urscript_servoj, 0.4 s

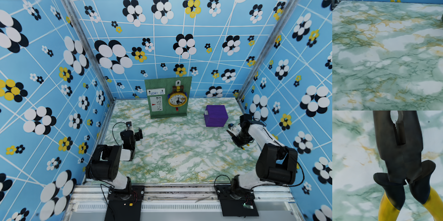R joints -13 86 57 -55 9 -35, 260 -393 76, 6 -17 -98, 35 -92 18, 11. L joints -3 88 18 48 -13 -4, 372 317 75, 91 16 -39, 16 -99 -2, 93. Camera -129 66 893, 64 1 -77, 0 -100 -2
servoj([-0.2309, 1.5071, 0.9986, -0.9554, 0.1512, -0.6114]) # right
rq_move(224) # right
servoj([-0.0542, 1.5438, 0.3140, 0.8375, -0.2197, -0.0630]) # left
rq_move(0) # left

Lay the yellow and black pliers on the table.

servoj([-0.2406, 1.5708, 0.8975, -0.7890, 0.1755, -0.5336]) # right
rq_move(255) # right
